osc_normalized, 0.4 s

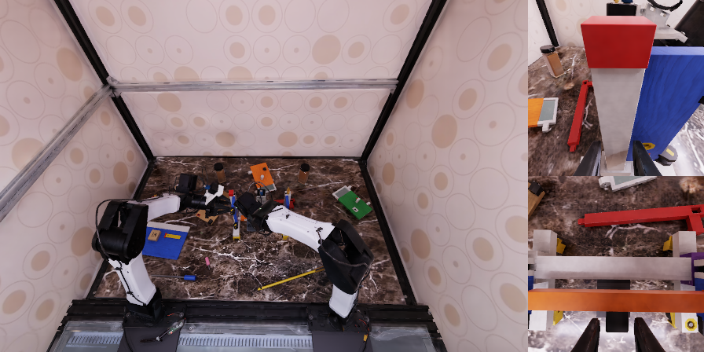R 303 -45 103, 47 2 -88, 3 -100 -1, 30. L 355 78 134, 2 -97 -26, -100 -2 0, 31. Camera -121 -72 885, 64 2 -77, 2 -100 -1

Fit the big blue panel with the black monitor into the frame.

[-0.128, -0.045, 0.221, 0.023, 0.021, -0.043, 0.36, -0.026, 0.232, 0.025, 0.079, 0.073, 0.080, 0.34]
